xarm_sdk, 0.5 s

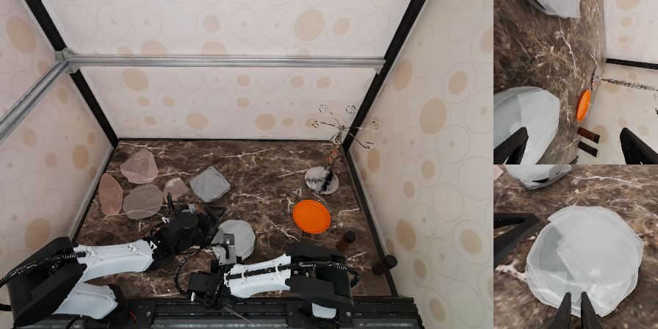R 165 -22 63, 76 0 -65, -1 -100 -1, 8. L 265 15 118, 65 -60 -47, 34 -32 88, 94. Camera -114 -64 893, 63 -2 -78, 0 -100 2
right.set_servo_cartesian([164.7, -22.1, 63.0, -179.4, -49.7, -1.0])
right.set_gripper_position(68)
left.set_servo_cartesian([264.5, 15.1, 117.7, 117.9, 0.0, 47.2])
left.set_gripper_position(803)

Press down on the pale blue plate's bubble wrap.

right.set_servo_cartesian([163.1, -21.7, 41.9, -179.4, -49.6, -0.9])
right.set_gripper_position(63)
left.set_servo_cartesian([264.5, 15.1, 117.7, 118.0, 0.0, 47.3])
left.set_gripper_position(814)
